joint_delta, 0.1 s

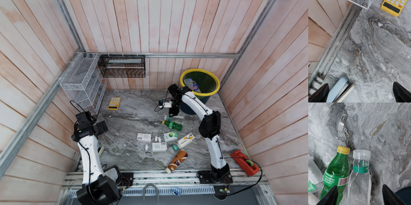R joints 28 133 129 -80 -10 -52, 410 -61 114, 2 21 -98, 98 -18 -2, 60. L joints 28 62 57 -54 1 1, 243 428 181, 48 23 -85, 45 -89 2, 90. Camera -110 87 895, 62 -2 -78, -3 -100 1

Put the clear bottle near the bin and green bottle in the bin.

R506506412602506537499 L500500500500500500501
